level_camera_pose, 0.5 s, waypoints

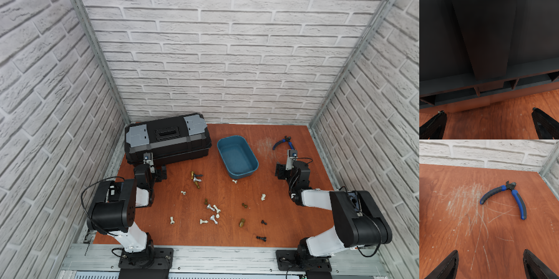R 383 792 500, 11 45 89, 99 -8 -8, 72. L -266 820 495, -10 47 88, 99 3 10, 94. Camera 880, 1 77 63, 100 -1 0
R596698375511545589599492492072 L434705374490547588599503510094

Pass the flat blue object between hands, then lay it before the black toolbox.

R612698390502564577599508491046
